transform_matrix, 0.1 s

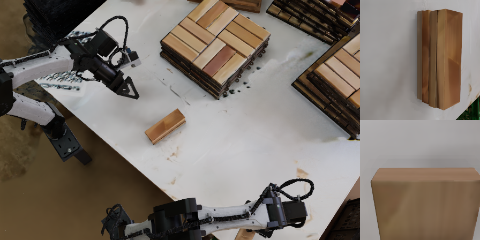R 342 -423 64, 1 -1 -100, 38 -92 1, 45. L 279 139 129, 34 -66 -67, 1 -71 70, 93. Camera 112 -355 1125, 22 30 -93, 80 -60 0
right matrix: 0.925 0.381 0.008 0.342 0.381 -0.925 -0.009 -0.423 0.004 0.012 -1.000 0.064; gripper: 0.045
left matrix: 0.941 0.010 0.337 0.279 0.244 -0.711 -0.659 0.139 0.234 0.703 -0.672 0.129; gripper: 0.093

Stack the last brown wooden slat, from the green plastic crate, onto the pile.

right matrix: 0.948 0.318 -0.011 0.336 0.318 -0.948 0.002 -0.379 -0.010 -0.005 -1.000 0.080; gripper: 0.032
left gripper: 0.094
